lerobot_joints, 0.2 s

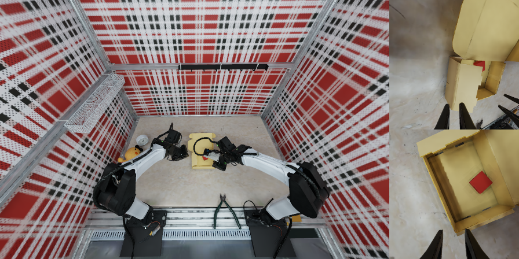R joints 36 93 60 -36 -13 -30, 265 -67 80, 16 39 -91, 93 -38 0, 30. L joints -23 92 61 -35 20 -39, 312 109 97, 22 -47 -85, 15 -85 51, 14. Camera -54 54 799, 64 0 -77, 0 -100 -1
{"right_j1.pos": 36.1, "right_j2.pos": 92.6, "right_j3.pos": 59.5, "right_j4.pos": -36.1, "right_j5.pos": -12.5, "right_j6.pos": -29.8, "right_grip.pos": 31, "left_j1.pos": -23.1, "left_j2.pos": 91.5, "left_j3.pos": 60.7, "left_j4.pos": -34.7, "left_j5.pos": 20.4, "left_j6.pos": -39.5, "left_grip.pos": 15}

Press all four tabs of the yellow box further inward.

{"right_j1.pos": 39.4, "right_j2.pos": 91.8, "right_j3.pos": 59.5, "right_j4.pos": -33.0, "right_j5.pos": -1.2, "right_j6.pos": -14.0, "right_grip.pos": 32, "left_j1.pos": -23.1, "left_j2.pos": 91.6, "left_j3.pos": 60.7, "left_j4.pos": -34.7, "left_j5.pos": 20.4, "left_j6.pos": -39.5, "left_grip.pos": 16}
